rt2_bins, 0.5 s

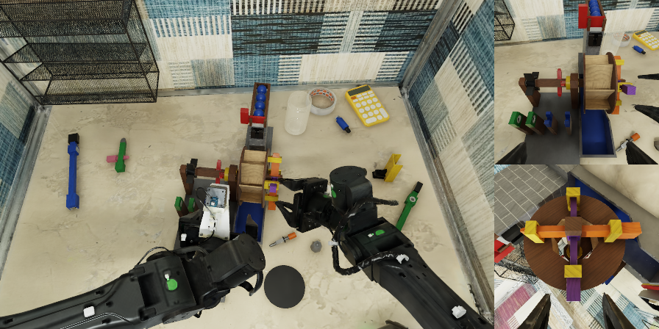R 317 -130 165, 59 62 -51, -72 12 -69, 50. L 251 -6 204, 81 -14 -56, -17 -99 0, 94. Camera 19 -46 827, 49 -2 -87, -5 -100 -1

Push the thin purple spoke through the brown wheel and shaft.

0 152 106 102 168 133 178 255 128 128 128 128 128 128 0
